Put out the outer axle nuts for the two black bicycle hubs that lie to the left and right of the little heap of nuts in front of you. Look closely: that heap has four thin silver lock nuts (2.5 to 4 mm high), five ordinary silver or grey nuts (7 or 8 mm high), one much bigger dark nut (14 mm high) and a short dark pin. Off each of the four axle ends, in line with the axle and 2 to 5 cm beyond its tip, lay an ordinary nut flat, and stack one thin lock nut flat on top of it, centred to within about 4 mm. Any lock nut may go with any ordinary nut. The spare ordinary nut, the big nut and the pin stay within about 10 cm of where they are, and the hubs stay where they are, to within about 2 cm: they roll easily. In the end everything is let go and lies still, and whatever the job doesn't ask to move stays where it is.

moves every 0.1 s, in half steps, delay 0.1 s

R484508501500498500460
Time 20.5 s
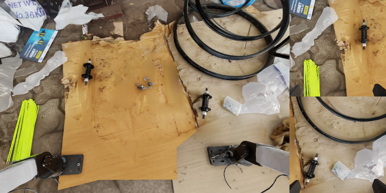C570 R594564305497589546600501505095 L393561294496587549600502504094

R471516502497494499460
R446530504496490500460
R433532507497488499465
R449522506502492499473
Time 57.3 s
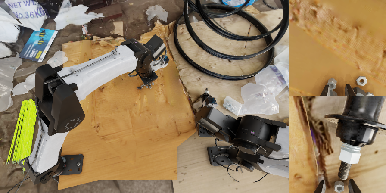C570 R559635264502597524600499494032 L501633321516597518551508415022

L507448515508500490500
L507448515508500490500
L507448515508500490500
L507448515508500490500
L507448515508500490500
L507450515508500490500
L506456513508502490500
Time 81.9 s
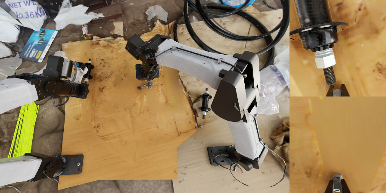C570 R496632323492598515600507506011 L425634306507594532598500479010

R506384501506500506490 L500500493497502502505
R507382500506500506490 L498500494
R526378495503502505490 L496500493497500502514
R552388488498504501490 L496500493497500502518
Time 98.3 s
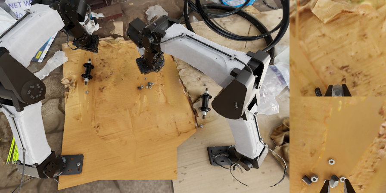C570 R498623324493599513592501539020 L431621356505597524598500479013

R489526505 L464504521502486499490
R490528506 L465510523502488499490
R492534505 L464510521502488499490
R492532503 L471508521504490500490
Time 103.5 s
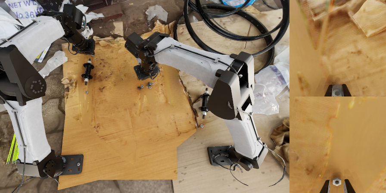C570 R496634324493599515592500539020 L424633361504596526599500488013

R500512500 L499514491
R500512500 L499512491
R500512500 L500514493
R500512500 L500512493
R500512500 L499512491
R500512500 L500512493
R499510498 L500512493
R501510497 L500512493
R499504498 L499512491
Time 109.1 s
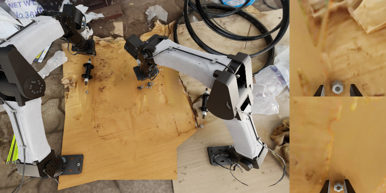C570 R495635324493598517592500538020 L424633360503597525599500488035

R507516496
R507516496
R507516496
R507516496
R507516496497500499480 L502504499
R507516496497500499480 L499504498
R511516495498500497490 L502504499
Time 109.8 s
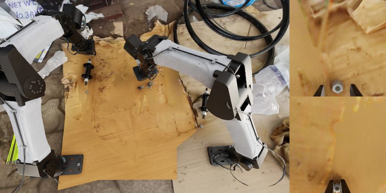C570 R495635324493598517592500538011 L424633360504597525599500487035

R511516495496500498490 L501504497
R511516495496500498490 L501504497
R511516495 L502504499
R511516495 L499504498
R511516495 L502504499
R511516495 L502504499
R511516495 L501504497
R511516495 L502504499
R511516495 L501504497
R511516495 L499504498
R511516495 L501504497
R511516495 L502504499
R511516495 L502504499
R511516495 L501504497
R511516495 L502504499
R511516495 L501504497
R511516495 L499504498
R511516495 L502504499
R511516495 L502504499
R511516495 L499504498
R511516495 L502504499
R511516495 L499504498
R511516495 L501504497
R511516495 L501504497
R511516495 L502504499
R511516495 L502504499
R511516495 L502504499
R509480496500500500490 L500466504503498501500
R509446499502500503490 L502430511507498500500
R511414498 L508398512512504500471
R515380498503502505490 L512390504513510501471
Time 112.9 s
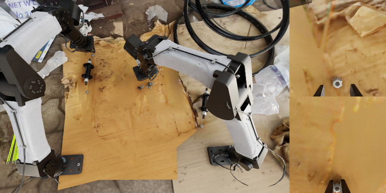C570 R495635324494599516592500538011 L424624363504595530599500487019

R537370498505508504490 L534420478505524504487
R561376494503512505490 L555442460502534506500
R566400491502512503490 L554456458502532506500
R583438492500516500490 L564468459499534506500
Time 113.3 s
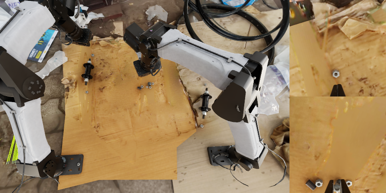C570 R498620323492598518593501536011 L428618360505595530597502477001

R596472493499518498490 L562478463496534505505
R602490492499520498490 L558488461494534506500
R599484498504520502490 L557490459493536507500
R590474507509520506490 L560492459493538507500
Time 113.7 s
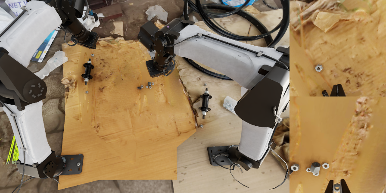C570 R514622320499599513596497528011 L436617356506596526592505461002

R585468510511518510490 L558496458492538505500
R586470509511520510490 L558496461493538504500
R590476507509520506490 L556498462496538505500
R588478503508520505490 L556500462498536504500
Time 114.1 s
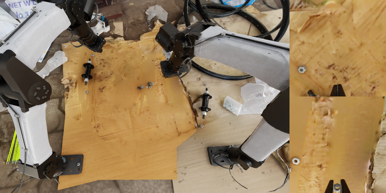C570 R528622319500599514598498518011 L444618351507598521583506445002

R587478502509518506490 L557500459498538504500
R590476499509518506490 L556490462501538502500
R590472499510518505490 L555476467506538501500
R589472502510518505490 L556470469507538500500
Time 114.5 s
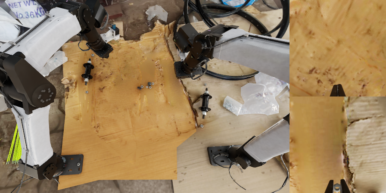C570 R542622318501599514600498507011 L451622345507599515572506431002

R590474499510516505490 L556468469507540500500
R589478498509514503490 L556470469507540500500
R590480497507512503490 L555472467507540500500
R589480495507510503490 L554474465507540500500
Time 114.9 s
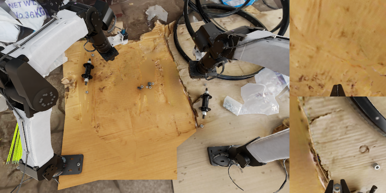C570 R556622318502599515600498496011 L458622342508599515558508419002

R587480494507510503490 L552472467507538500500
R580498491507508503490 L561472461507542500500
R573516491508506505490 L567472457507546500500
R548532493508500505490 L573474451507552500500
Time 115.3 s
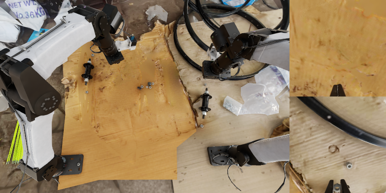C570 R570624317505599515599497488011 L466622337508599514541509409002

R526536500508498505490 L575474450507556500500
R505520508510494505490 L575474450509556499500
R499510513510494505490 L575474450509556499500
R498502508508496505490 L576474449509556499500
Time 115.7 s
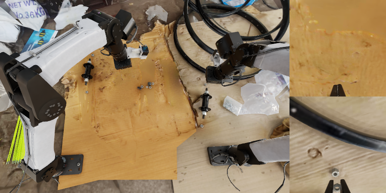C570 R574629316505598517599498487011 L477622330510599513514512402002

R499500503505496504490 L578474448509556499500
R500498500 L583474447509556499500
L584474446511554498500
R501498494 L585476448511554498500
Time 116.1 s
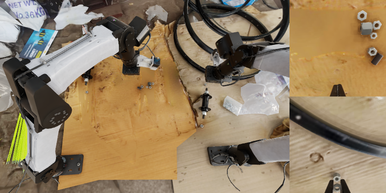C570 R573629317504598519599498488011 L489621323512598513487515402002

R501498494 L584484446509552499500
R501498494 L565488461506540498500
R501498494 L554504463503532501500
R501498494 L542522466499524503500
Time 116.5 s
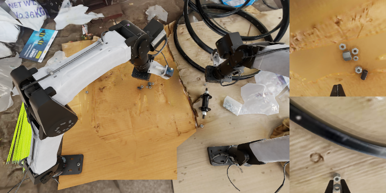C570 R573629317504598519599498488011 L501617316518597516465521409002

R500498496 L538530464498520504500
R499496498 L535526470497516502500
R501492502 L532524475498512501500
R501492502 L526524481500506500500
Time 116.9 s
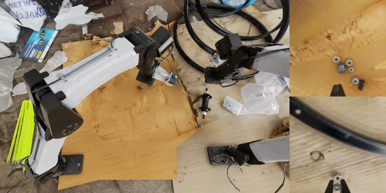C570 R573630316503598518599499490011 L505620313517598514458520411002

R501492502 L517524486
R503492501 L514530489
R503492501 L510534486
R504492502 L507532486
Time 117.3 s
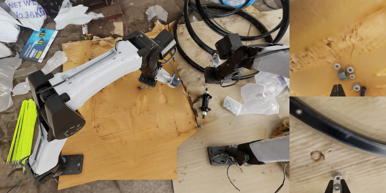C570 R573630316503598518599499490011 L507622313518597515457521412002

R502490503 L507530486
R502490503 L507528488
R502490503 L506526487
R502490503 L506524487
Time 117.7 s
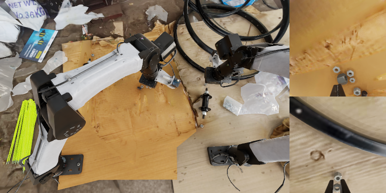C570 R573630316503598518599499490011 L507624313518597515457521412002

R502490503 L503520486
R502490503 L506518487
R502492503 L503518486
R501492502 L503518486
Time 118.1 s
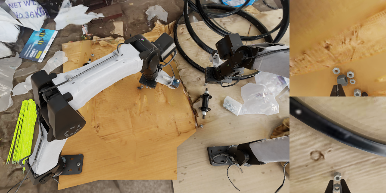C570 R573630316503598518599499490011 L507624313518597515457521412002

R500496500 L503518486
L503518486
L503516486
L503516486
